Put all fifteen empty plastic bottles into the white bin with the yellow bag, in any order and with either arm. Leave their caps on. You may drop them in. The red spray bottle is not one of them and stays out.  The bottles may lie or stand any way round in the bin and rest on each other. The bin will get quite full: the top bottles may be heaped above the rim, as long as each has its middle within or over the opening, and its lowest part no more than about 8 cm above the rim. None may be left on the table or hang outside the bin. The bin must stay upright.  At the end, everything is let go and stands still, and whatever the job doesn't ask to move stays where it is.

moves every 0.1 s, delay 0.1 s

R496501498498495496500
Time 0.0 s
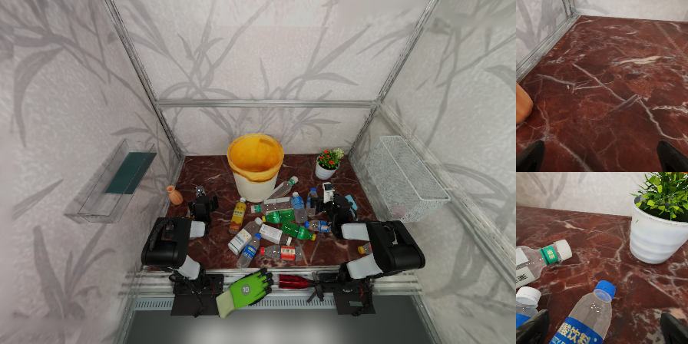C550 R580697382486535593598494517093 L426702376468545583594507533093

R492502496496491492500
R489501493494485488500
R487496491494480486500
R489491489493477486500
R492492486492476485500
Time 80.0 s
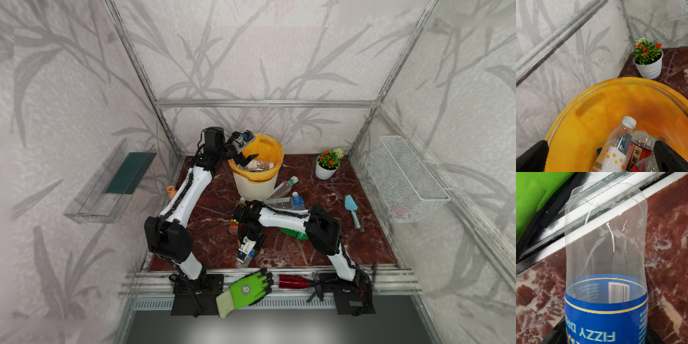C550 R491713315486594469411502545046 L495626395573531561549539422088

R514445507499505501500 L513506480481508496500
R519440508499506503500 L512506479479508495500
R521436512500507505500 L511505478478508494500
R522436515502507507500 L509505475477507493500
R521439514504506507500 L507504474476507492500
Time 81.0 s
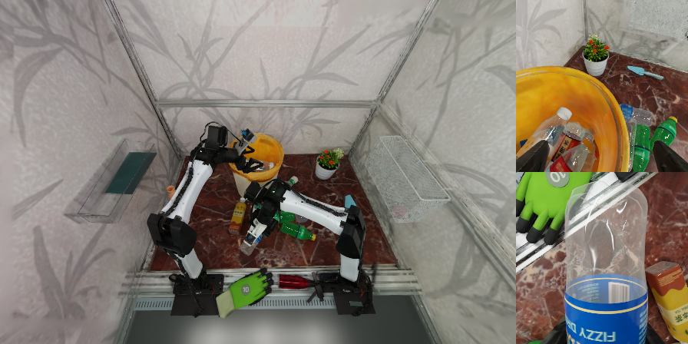C550 R499680323473594480417487554046 L499631382585542532541487410084

R517446533526508507500 L486493455472501488492
R516447536527511508500 L483492447472500488492
R515447538527514509500 L482490442472500487492
R513446542526518511500 L482494442473499487492
R510445545525520513500 L482500445474498488492
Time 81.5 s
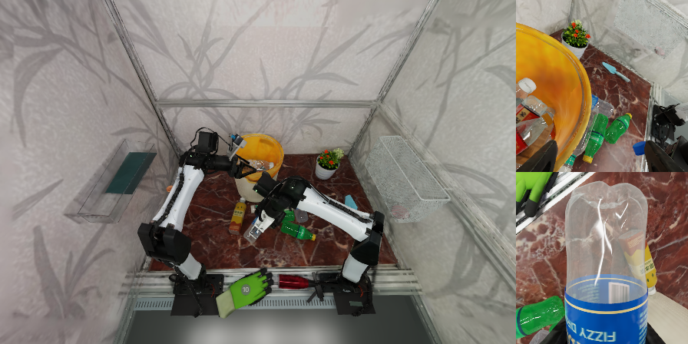C550 R504666331466594506423469556046 L492632367589539522539454420069

R510444548523523515500 L481507448477497490492
R510443550522525517500 L481510452480496491492
R509442551520526519500 L482513454487496494492
R509440551518526520500 L484516456492496496492
R504439551517526522500 L490521458500499501492
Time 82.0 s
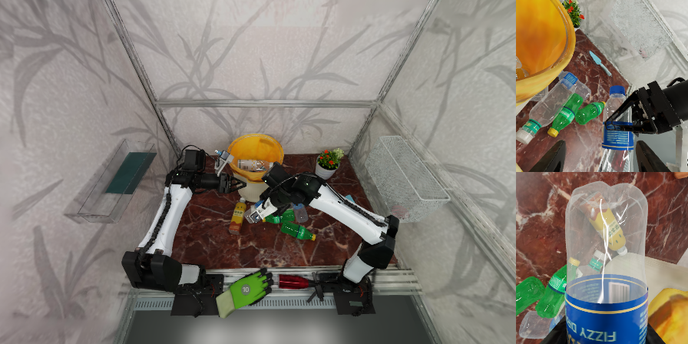C550 R506655345460587530443451566046 L484639351590537521541436435055

R501438551516526523500 L495525461505502505494
R497440551515524524500 L501531468511506510500
R494441551515523523500 L504537474515508514500
R492447554515521521500 L508542479517510518500
R491451554516519518500 L508544484518511520500
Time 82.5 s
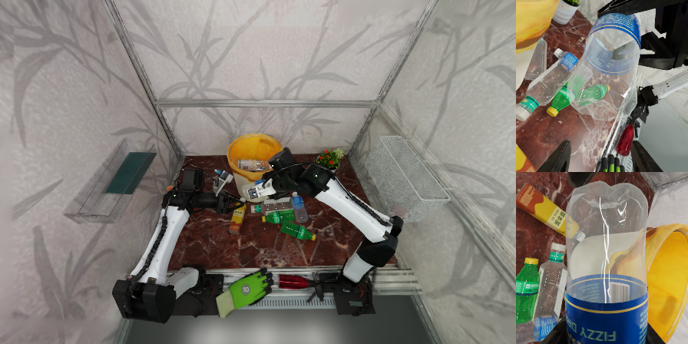C550 R504641360453574549472435571046 L485651338587545519544446428049

R492453555518516516500 L510543491517512522500
R493451555521514514500 L511544497516513523500
R493450556523512512500 L513544503514513524500
R493450557524511510500 L513547507511512525500
R494453559525509508500 L513547511509511526500
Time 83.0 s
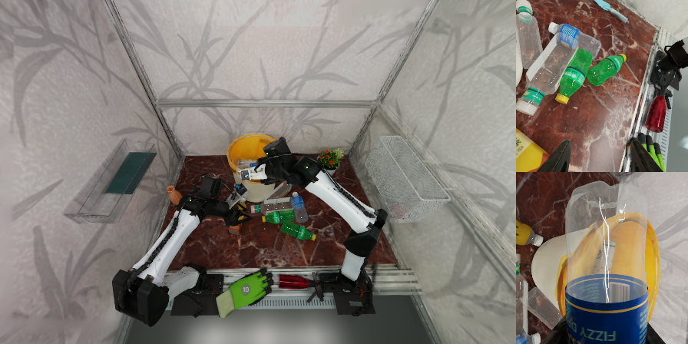C550 R498635376453562562486425564046 L492667335575565512540469413049

R496457559526508506500 L513545514509510526500
R498460559526508506500 L513540518510509526500
R499459559526508506500 L514533522511509526500
R500458559525508507500 L513528523513508525500
R503457556525508507500 L511525522512507524500
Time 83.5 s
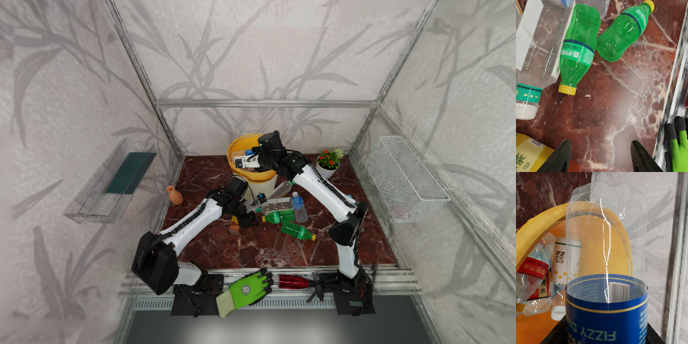C550 R493635395455551573488415552046 L500684340552585506533486407049

R506458543521507507500 L504517516510505519500
R509459537520507507500 L502513514510505517500
R509458533519506507500 L501511512509505516500
R510458532519506508500 L502511509508505516500
R511460528517506508500 L500509507506504513500
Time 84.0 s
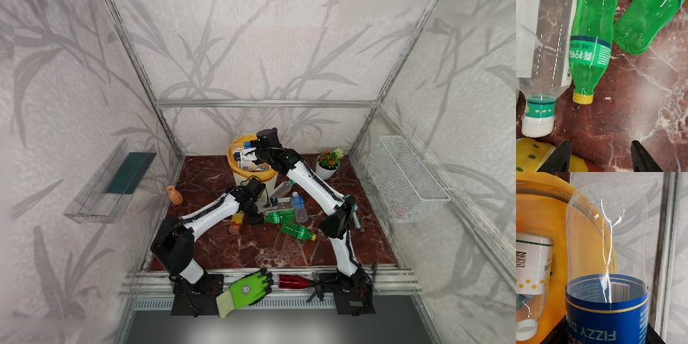C550 R492635407456543579489410543046 L504691345534593512528502404049

R512463524516506507500 L497508505506504514500
R511464521515506507500 L497506504507505514500
R511466521514506507500 L499506503507505515500
R511470519513506506500 L496506501505504513500
R513474519512506505500 L494505502504504512500
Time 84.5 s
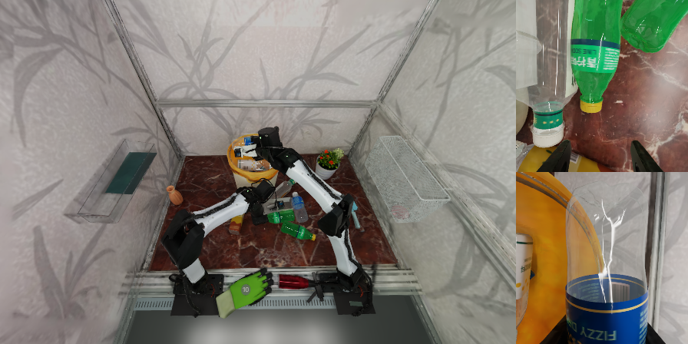C550 R492633411456538582491408538046 L507694347523596518521513403049

R514474518511506505500 L493503502504503511500
R514476517511506505500 L495503501504504511500
R513477516510506505500 L496503499503504510500
R512477514510505504500 L494502498501503508500
R511473512510505505500 L493500498501502506500
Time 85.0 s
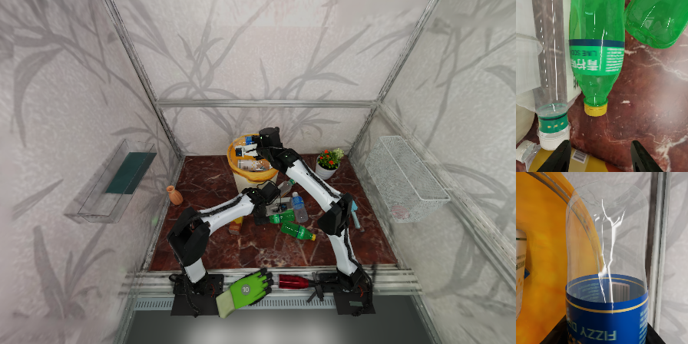C550 R493634413457537583492407537046 L507696348516596521517519403049

R511472511510505505500 L493499498500501505500
R511473511510505505500 L494499498500501505500
R511474511510505505500 L494499497500501505500
R510475509509505504500 L495499497500501504500
R508477506507504504500 L496500497
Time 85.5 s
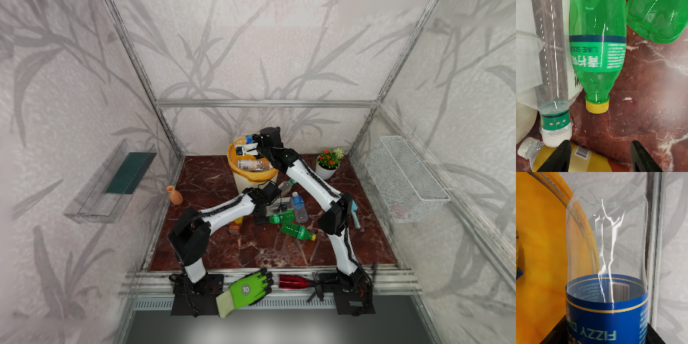C550 R495633416459533585494406533046 L506696348513597522515520403049

R504478502506502504500 L497500499
R502482499504501503500
R502486498503500502500
R502488498
R501490497
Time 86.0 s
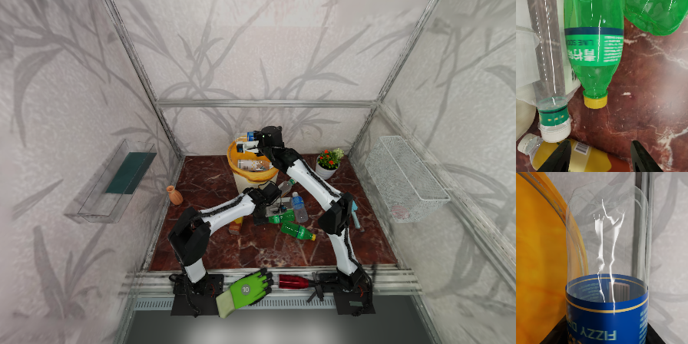C550 R495630417460529587496405530046 L505696347512597521515520403049

R501491497
R501491497
R501491497
R501493497
R501496498
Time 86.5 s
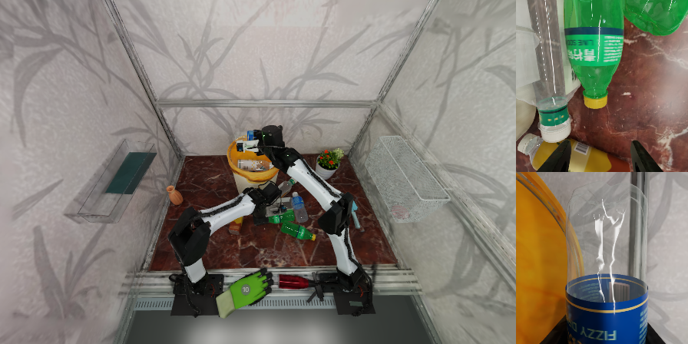C550 R495628417459527587497404529046 L505696347512597521515520403049

R501499498
hold
hold
R500503500
R500504500
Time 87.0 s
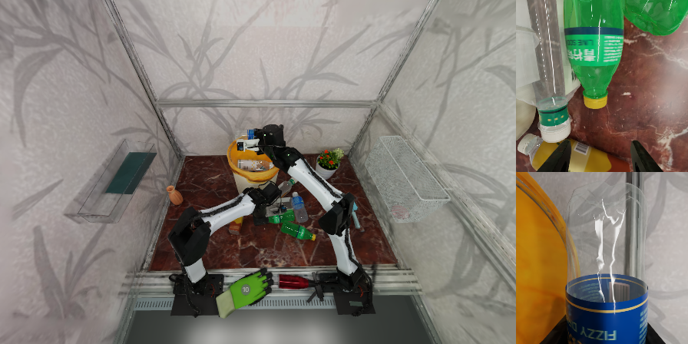C550 R496627416459527587497404528046 L505696347512597521515520403049

R500505500
R500504500
R500505500
R500504500
R500504500
R500504500
R500503501499500500538 L502506503500501499500
R500503500499500500538 L503512506500502499500
R500503500499500500522 L504522509500503499500
R500502501 L504530509
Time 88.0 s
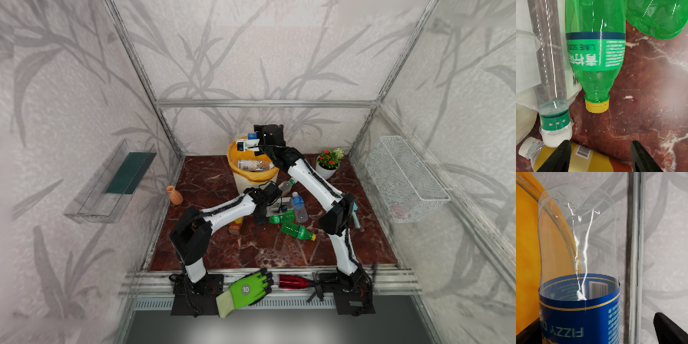C550 R496627416459527587497404529083 L507698349513597522513521403049

R500502501 L502536508
R499502501 L502538506
R502501498 L502534505
R504500495 L503530505
R508498490498500501500 L502524503500501498495
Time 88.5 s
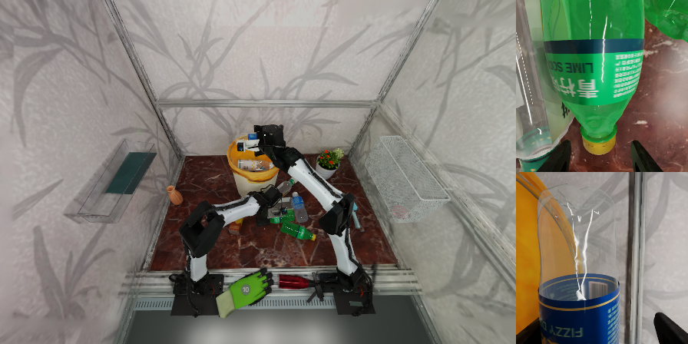C550 R496629416460529587495405530083 L508710352512597522512520403049

R511490487498500502500 L501520502500500498495
R514485482498500504500 L499514500499500499492
R516487479497500504500 L498510499499500499492
R518492475495499504500 L496507498498500500492
R518495474493499504500 L495506497498500500492
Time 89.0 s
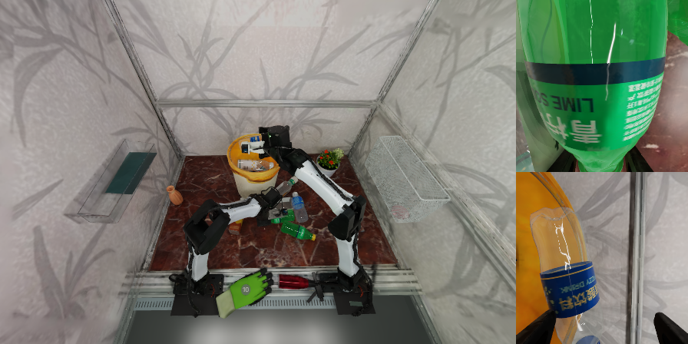C550 R503624409460531586498405532083 L510713354514596523512522403037

R519500472492499504500 L494507496498500500492
R519503470491499505500 L495507495498500500492
R520507467490498505500 L495497495498500501492
R520507466489498506500 L496486495498500501492
R520508464489499507500 L495472494499500501495
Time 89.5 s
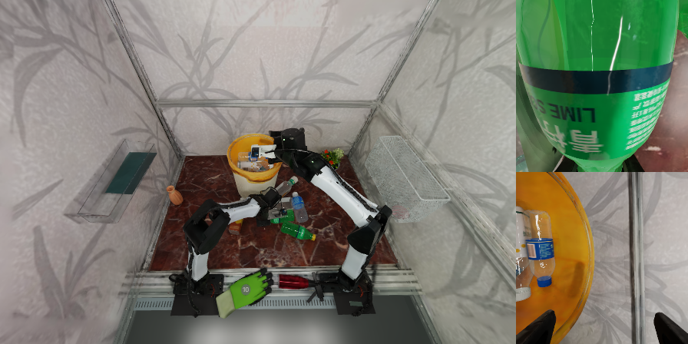C550 R513622396458535584503408540083 L509714354514596522512521403029

R519510464488499508500 L495459494499500501506
R518513463487500509500 L495446497
R517515464487500510500 L496437501503500497500
R517517464486501511500 L492437501504499496500
R516519464485501512500 L488440500504499496500
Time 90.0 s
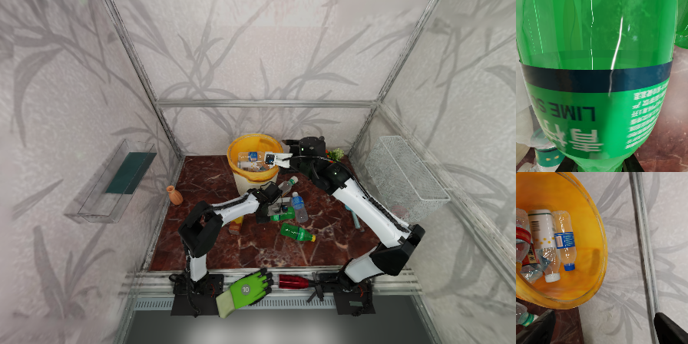C550 R524622380455539581514414549083 L508700353514596522512521403029

R514521464484501513500 L486443500504499496500
R513523464484501513500 L486443501505499495500
R513527465483502513500 L486442502506499494500
R512529465482503513500 L487441503507500494500
R511532467481504514500 L488441503508500493500
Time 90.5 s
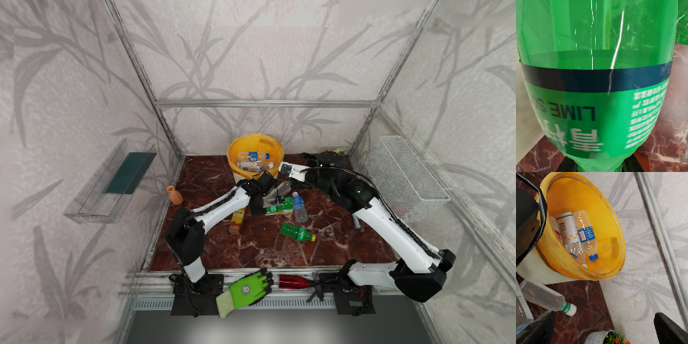C550 R534626365452542577531426560083 L503683355518594528516525404029

R510535468481505514500 L488441504509501493500
R509539470480506514500 L488442502510502493500
R507542472479506514500 L489441502511502492500
R505546476478508514500 L491440501512504492500
R505549480477509513500 L493438500512505492500
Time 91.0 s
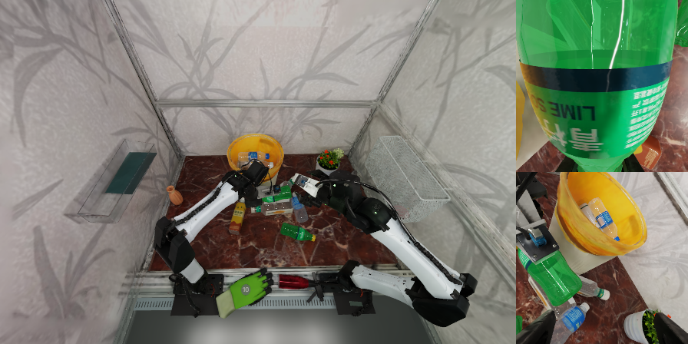C550 R542637352452547574550445567083 L499665358525590537517534407029

R504552485477511513500 L493438501513505492500
R504552489477512512500 L493439502514505493500
R504553492477514512500 L491441505514504494500
R505552495477515511500 L490442510514503494500
R506552498478517510500 L487445517514501495500
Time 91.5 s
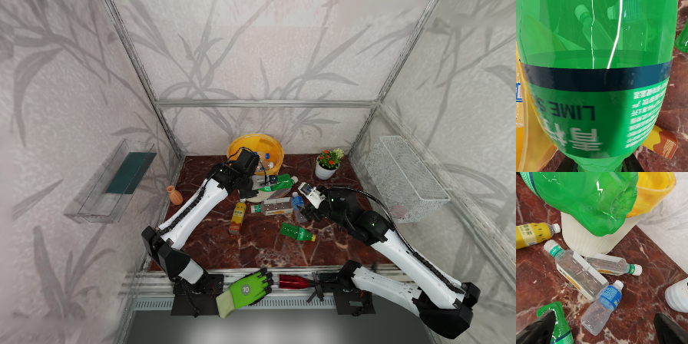C550 R546656346456558568567471568083 L496647361532582548515545412029

R506551500478518510500 L486450522513499496500
R508551503479520509500 L486460528511498498500
R509550505480521508500 L487470533509497499500
R509550507481521507500 L486480536507497501500
R510550508481522506500 L485483538506497501500
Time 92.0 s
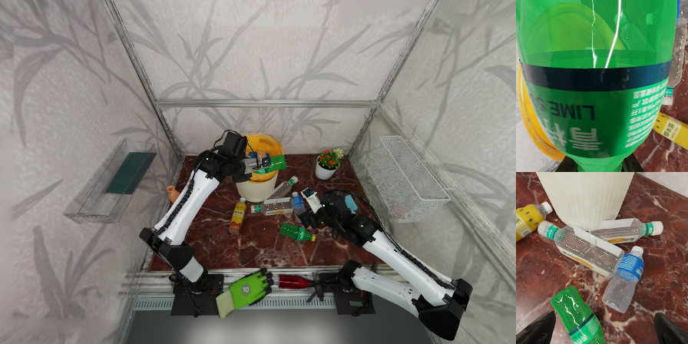C550 R551674345465570562584494554083 L490634374531575559520556419029

R511548509482522505500 L485485538506497501500
R511544509484521504500 L486487537506497501500
R508533507489516503500 L491489524505499500500
R507528506491513502500 L493490521504499500500
R506525505492512501500 L494489519504500500500
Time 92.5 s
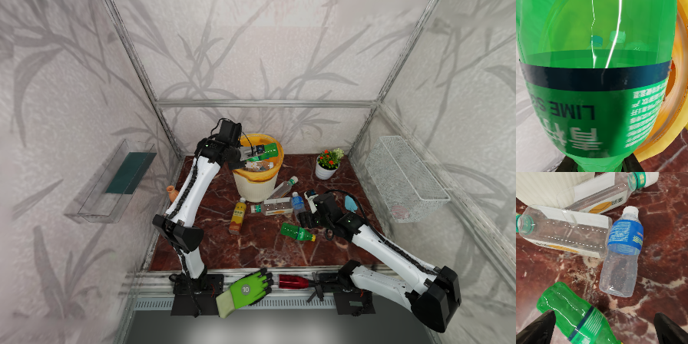C550 R555687346474578556594507534083 L484634387525575562521558421029

R507526505491511500500 L494488520505499499500
R505523503492509499500 L495491515504499499500
R506522503492508499500 L496493511504500499500
R505521503493508499500 L498490511504501499500
R506522503493508498500 L498489511505500499500
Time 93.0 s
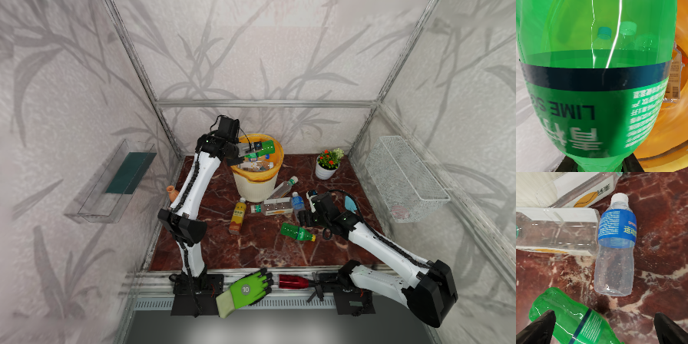C550 R557692347478581554597511522083 L481635393523575562521559422029

R504520501493506498500 L499488509505500499500
R504518501494505498500 L499490507504500499500
R504517501495504498500 L499490509504500499500
R504518501495504497500 L498491510504500499500
R504518500494504497500 L497492510504499499500
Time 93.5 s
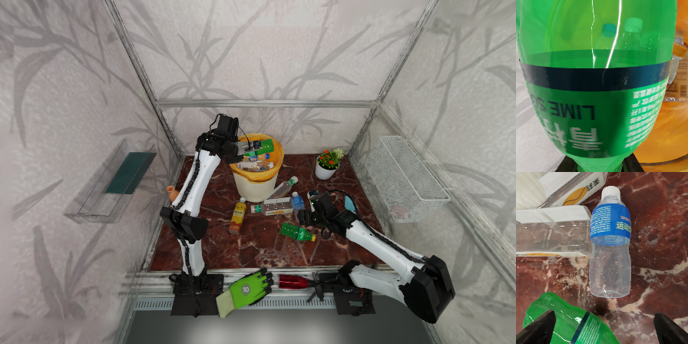C550 R557694347480583553598513516083 L480636396522574563521560422029

R504517500494503497500 L499491506504500499500
R504515500495502497500 L500489504504500498500
R504513499496501497500 L501487503504500498500
R502513499496501497500 L501487503504500498500
R502513499496501497500 L501487503504500498500
